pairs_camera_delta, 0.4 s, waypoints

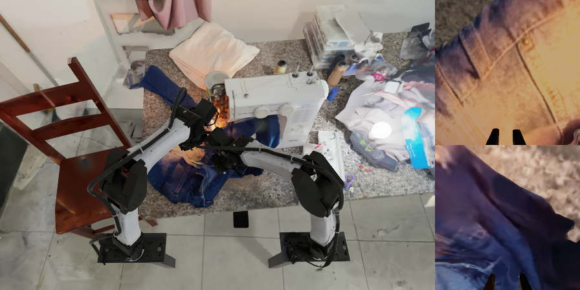R 21 72 1000, -16 22 96, 94 -27 22, 19. L -98 -13 985, -12 17 98, 91 -37 18, 10. Camera 966, -1 -46 -89

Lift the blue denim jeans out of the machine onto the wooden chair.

R: position x=+0 y=+13 z=-38 rotation rx=-0.2 ry=+0.1 rz=+0.3 grip=-19 | L: position x=-1 y=+9 z=-38 rotation rx=-0.1 ry=+0.1 rz=+0.4 grip=-10
